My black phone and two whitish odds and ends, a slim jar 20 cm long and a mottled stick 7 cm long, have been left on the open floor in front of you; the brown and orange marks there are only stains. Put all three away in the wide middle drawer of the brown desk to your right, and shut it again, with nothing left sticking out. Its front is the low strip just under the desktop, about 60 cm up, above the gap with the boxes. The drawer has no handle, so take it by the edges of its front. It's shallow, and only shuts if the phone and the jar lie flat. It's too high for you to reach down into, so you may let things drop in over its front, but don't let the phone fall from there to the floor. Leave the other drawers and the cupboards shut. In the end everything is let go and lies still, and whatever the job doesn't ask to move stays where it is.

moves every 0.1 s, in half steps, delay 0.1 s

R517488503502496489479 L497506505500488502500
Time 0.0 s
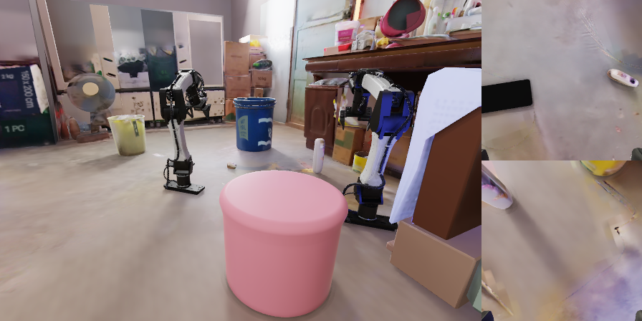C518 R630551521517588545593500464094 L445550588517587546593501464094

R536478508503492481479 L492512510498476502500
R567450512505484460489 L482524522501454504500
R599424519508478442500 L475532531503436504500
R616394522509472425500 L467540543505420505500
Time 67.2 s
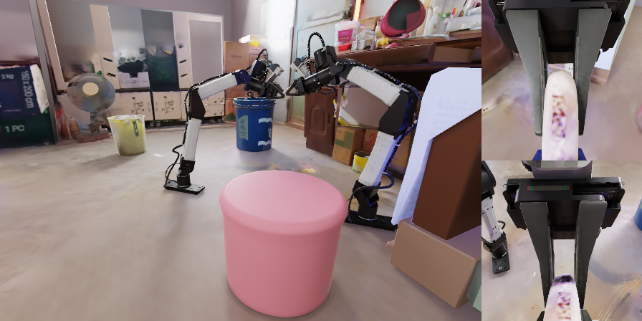C518 R550511518428537559564503576020 L549516517573526436434501425018

R509486494
R507488495
R508488497 L498502498
R508488497 L496502499
R508488497 L496504499
R505488495 L496504499500500502538
R505488495 L496504501498500502538
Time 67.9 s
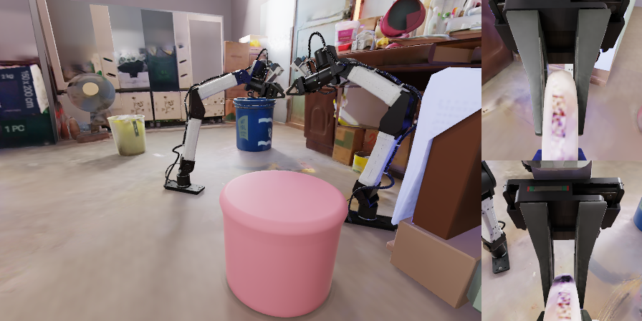C518 R550510517428536559565503576020 L549516517573525436434501425022

R506492497 L496504501498500502529
R493508507 L496504501
R485524517495498495490 L496500499
R481526520493498495490 L496498499
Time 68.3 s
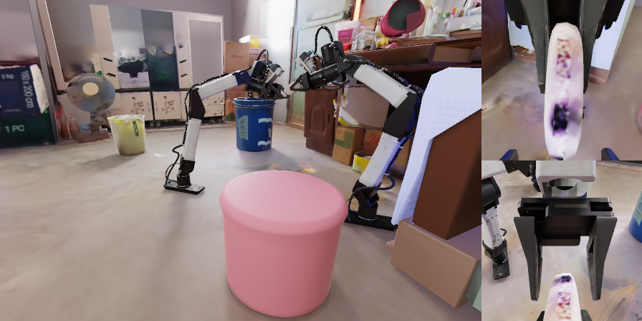C518 R553505515428531561565502576020 L549517517572526436434500425055

R490518514495498495490 L484494511500500500539
R500504502 L474490523502500500539
R526472489504502499490 L465502543502500502522
R549450481508506501490 L459512554504502501500
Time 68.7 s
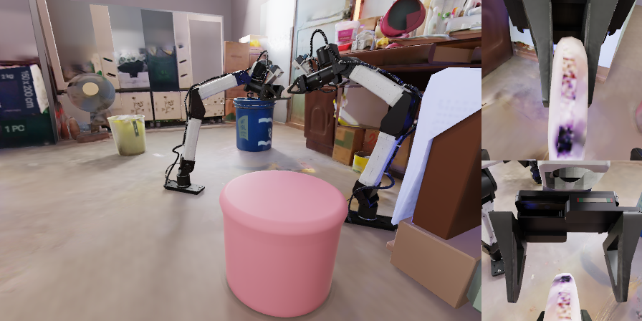C518 R551507517428534561565502576020 L548519520573527437435498424093

R581428485517514503490 L477548555509504506500
R603416487523520502490 L499586553512506510500
R625398485531526505490 L528632542513506518500
R634382478538530507490 L554676541515506526500
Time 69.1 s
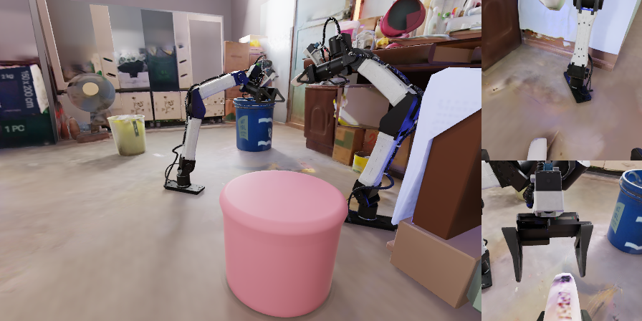C518 R563495519434525571573496568020 L544524529573532440436500423093

R634374468543532511490 L572708540516504534500
R627372463543532511490 L578716537522500535500
R623374460545534510490 L574710527528500532500
R621374460545538510490 L572704515534500528500
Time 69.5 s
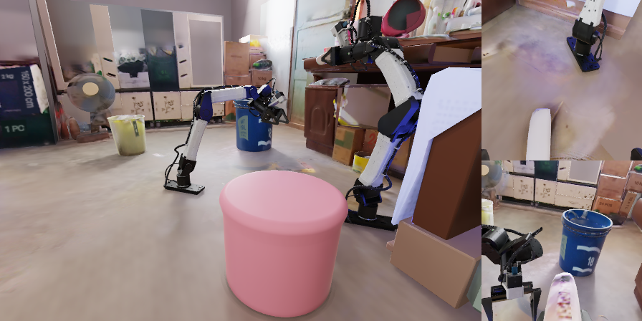C518 R588473517453502588587487547020 L552552535565547440436493424093

R620382458544542508490 L571698510537502524500
R620380454546544508490 L567700510538500522500
R624396457540548505490 L555688514533500516500
R626408457534552506490 L546676516528500511500
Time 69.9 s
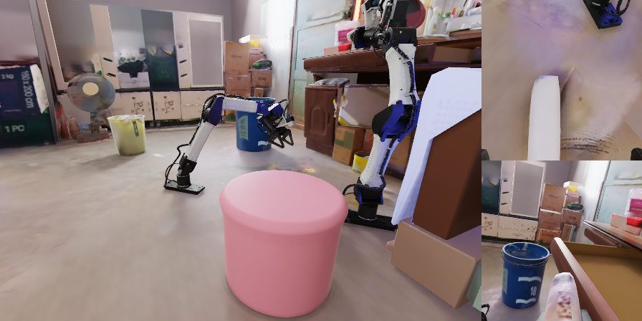C518 R613453509484477596597481512020 L559581535556563447435493424093

R632440466521552513490 L533638514523500504500
R641472481509552519490 L528606511518500499500
R650510485499548531490 L526566508513500496500
R649530483495546538490 L525542504509502494500
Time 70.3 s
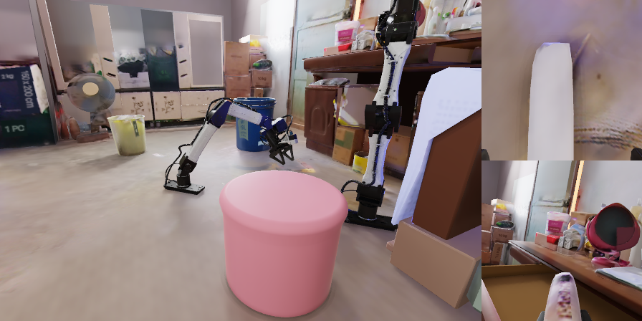C518 R638442500522463590594483470020 L561599537553570452436495423093

R621538482495532538490 L521534502508502497500
R593540485496522535490 L516536499506502501500
R559546500494508532490 L512538498505502503500
R525538506494498525490 L512540498
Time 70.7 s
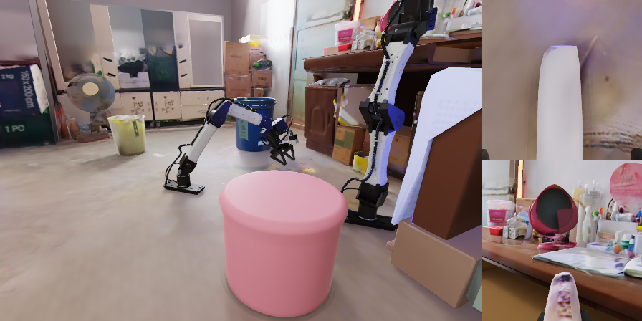C518 R659444497548467582585494448019 L562599537555570454436499423093

R508530511495494519490 L509534496
R508528511497494517490 L508520499
R508526509497494517490 L504502501
R506524509497494515490 L505494503
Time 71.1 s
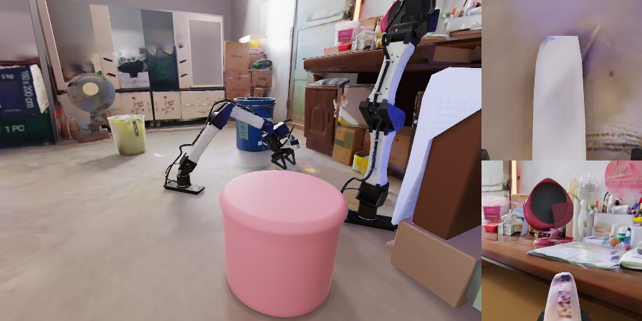C518 R661446497549470582585497448019 L563605537553572454436498423093

R499512504500496510490 L502492502
R498508502499498506490 L502494502
R500506502 L502494502
R502504502 L502494502
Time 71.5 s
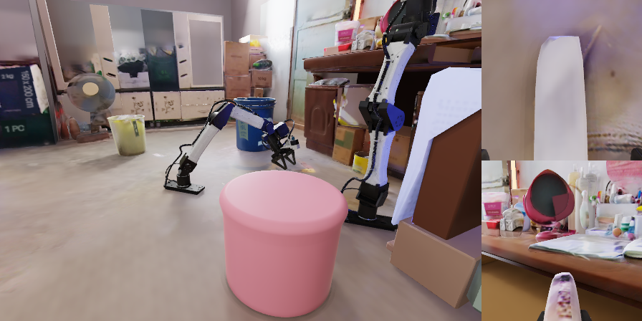C518 R661448497549473583586501449019 L563605537553571454436499424093

R502504502 L502494502
R505506503 L502494502
R503504504 L502494502
R502502502 L502494502
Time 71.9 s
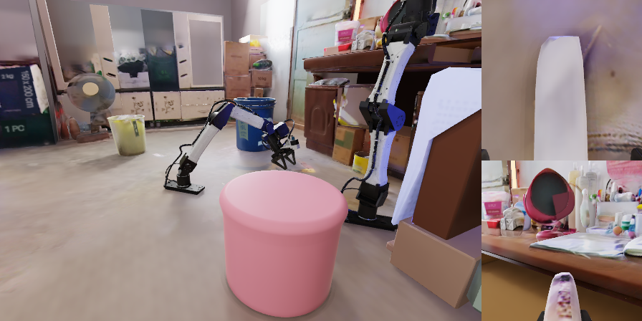C518 R661448497550474583586502449019 L563604537553571454436499424093

L500496500
L500498500
hold
hold
R500498500502500498540
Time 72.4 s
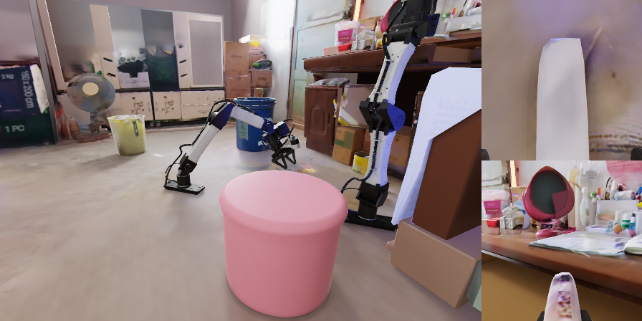C518 R661448498550474583586502449019 L564604537553571454436499424093

R498498498502500498540
R493490495503500495533
R488478492504500491500
R486478492504500491500
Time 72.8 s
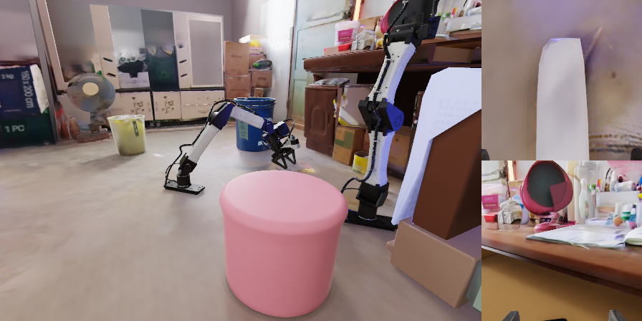C518 R662450498550477583586503449060 L564604537553571454436499424093

R494488499
R509504506
R514508508
R497496509502498498534
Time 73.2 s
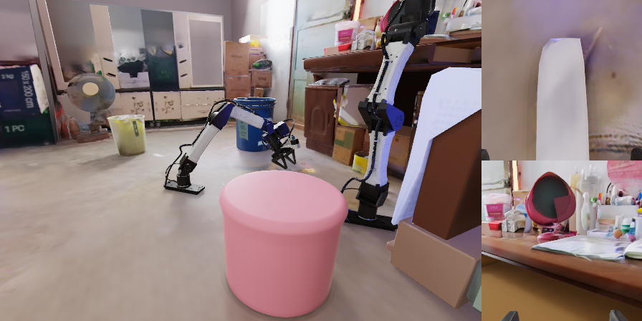C518 R660447497549472583586501449060 L564604537553571454436499424093

R475480511506496491534
R447460508515494481518 L498508500
R430442494522498474500 L500516500
R433438480523504471500 L500522500
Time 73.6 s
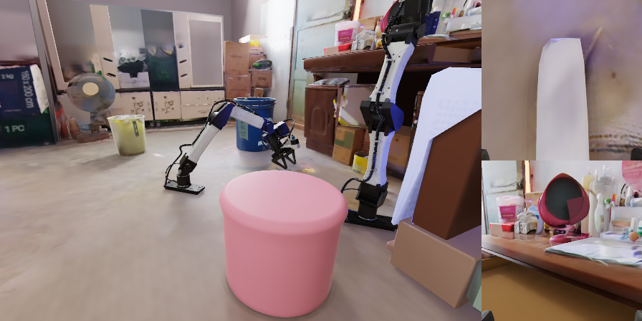C518 R656446502542470586590500456094 L564604537553571454436499424093

R432430470528508473500 L500544500
R434434473530508476500 L498566500
R459454477521510484500 L494566501
R473468487515514491500 L494580501
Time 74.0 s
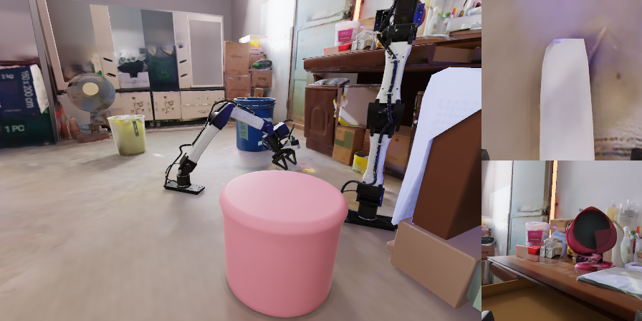C518 R640438503529456585594494465094 L564606537554571455436501424093

R475476496511514496500 L496582501
R455494518502504500500 L496584501
R465510529492508503500 L494582499
R488522533487516506500 L494566499
